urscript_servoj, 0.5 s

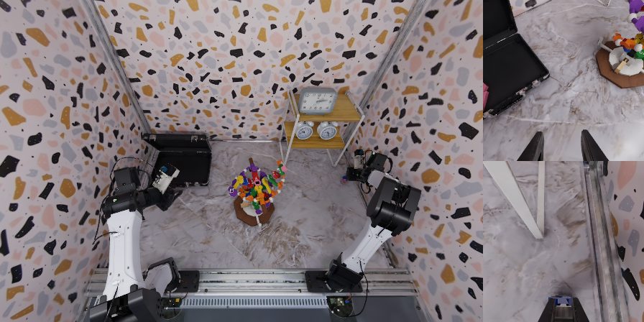R joints -29 115 76 -11 -15 -21, 470 -508 72, 67 -6 -74, -4 -100 4, 12. L joints 20 58 59 -58 39 45, 257 288 237, 62 -45 -64, -60 -80 -1, 34. Camera -129 62 879, 64 -2 -77, 0 -100 2
servoj([-0.5009, 2.0140, 1.3280, -0.1966, -0.2688, -0.3633]) # right
rq_move(221) # right
servoj([0.3493, 1.0210, 1.0381, -1.0096, 0.6759, 0.7873]) # left
rq_move(161) # left

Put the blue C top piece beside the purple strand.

servoj([-0.5019, 1.9540, 1.3843, -0.2652, -0.2725, -0.3698]) # right
rq_move(255) # right
